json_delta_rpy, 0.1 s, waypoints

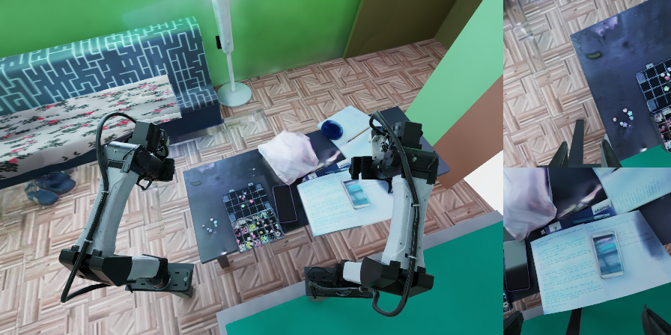R 278 -349 311, 47 1 -88, 2 -100 0, 92. L 271 272 273, 36 -2 -93, -3 -100 1, 24. Camera -142 -20 993, 52 2 -85, 3 -100 -1

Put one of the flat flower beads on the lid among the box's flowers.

{"left": {"position": {"x": 4.1, "y": -60.7, "z": -34.6}, "rotation": {"roll": -0.2, "pitch": 0.3, "yaw": 2.9}, "grip": 0.25}}
